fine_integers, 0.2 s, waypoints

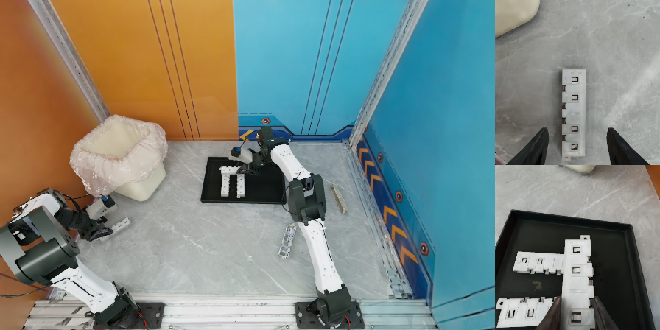R 520 -22 79, 8 76 -65, 99 1 14, 31. L 271 453 60, 26 -33 -91, -76 -65 2, 58. Camera -122 -57 871, 64 0 -77, 0 -100 0
51959,-2202,7912,-16809,-18118,-9102,3080,27086,45325,6045,26245,-12026,5610,5787

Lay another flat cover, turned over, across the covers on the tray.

52131,-1420,5434,-16619,-18200,-9595,2064,27491,45599,3449,26325,-12144,5699,5860
